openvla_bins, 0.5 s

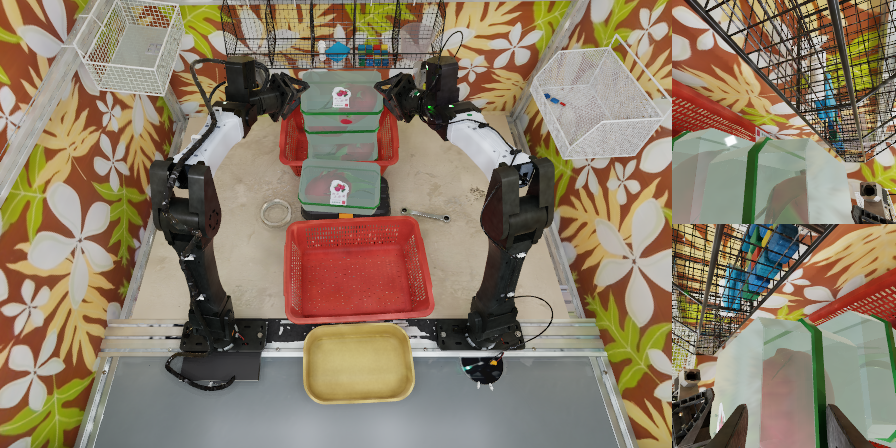R 118 -331 898, -65 -41 64, 48 44 76, 48. L -89 -334 903, 69 -40 61, 44 -44 -78, 48. Camera 887, -1 -49 -87

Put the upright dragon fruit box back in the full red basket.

132 126 124 128 127 128 198 124 126 125 128 128 128 196
